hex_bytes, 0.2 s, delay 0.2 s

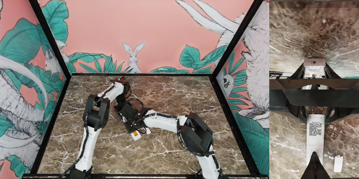R -14 842 397, -20 94 28, 86 3 51, 0. L -55 864 474, 16 93 -33, 87 3 49, 48. Camera 881, 0 78 63, 100 0 0

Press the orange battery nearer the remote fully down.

8017FA7FF8008087F7FFF800800800800800800AB8
